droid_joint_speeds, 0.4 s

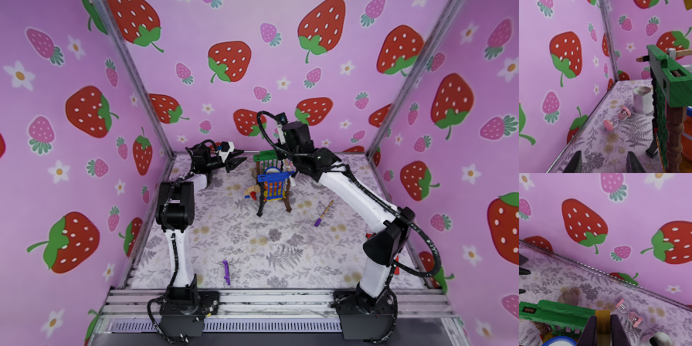R joints 39 105 112 -33 24 -3, 462 -28 367, 90 18 -40, 29 -93 23, 11. L joints -1 125 84 42 67 13, 529 133 220, 35 -94 0, -91 -34 -22, 34. Camera -124 55 882, 64 0 -77, 0 -100 -1

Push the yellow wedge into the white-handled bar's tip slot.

[-0.08, 0.01, -0.38, 0.57, -0.04, 0.12, 1.00, 0.00, 0.00, 0.00, 0.00, 0.00, 0.00, 0.64]
